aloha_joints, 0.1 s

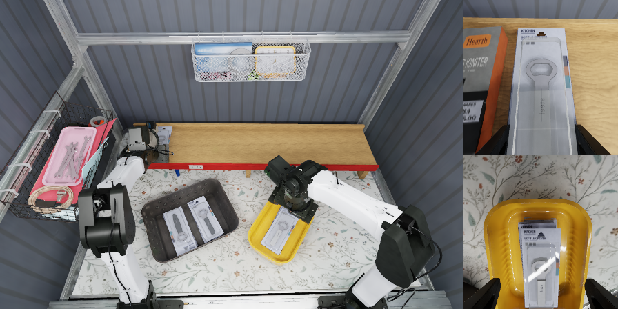R joints 37 95 77 -69 12 72, 272 -143 134, 17 -12 -98, -59 -81 0, 87. L joints 4 110 80 -16 4 5, 526 330 132, 71 -2 -70, -3 -100 1, 67. Camera -107 54 902, 62 -1 -78, -2 -100 -1
[0.074, 1.912, 1.402, -0.273, 0.063, 0.086, 0.72, 0.649, 1.661, 1.352, -1.196, 0.215, 1.264, 0.93]

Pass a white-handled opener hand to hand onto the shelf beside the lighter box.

[0.080, 1.925, 1.363, -0.222, 0.075, 0.098, 0.58, 0.649, 1.661, 1.352, -1.196, 0.215, 1.264, 0.94]
